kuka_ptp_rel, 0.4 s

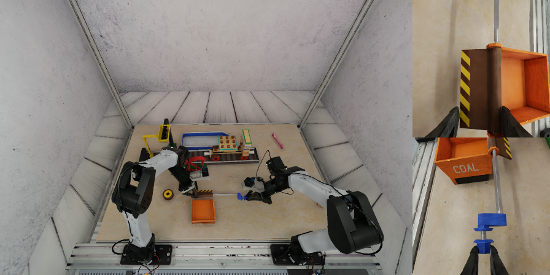R joints 15 83 45 -43 -46 -71, 207 -128 89, -8 72 -69, 99 1 -10, 14. L joints -19 106 70 -64 37 65, 239 111 74, -33 -51 -79, -91 -4 41, 49. Camera -125 54 880, 66 1 -75, 0 -100 -1

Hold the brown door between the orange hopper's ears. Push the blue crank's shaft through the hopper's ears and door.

R: PTP_REL {A1 0.08, A2 0.15, A3 0.06, A4 0.10, A5 0.00, A6 -0.02}
R: GRIP(0.0)
L: PTP_REL {A1 0.02, A2 0.00, A3 0.00, A4 -0.02, A5 -0.09, A6 0.00}
L: GRIP(38.8)
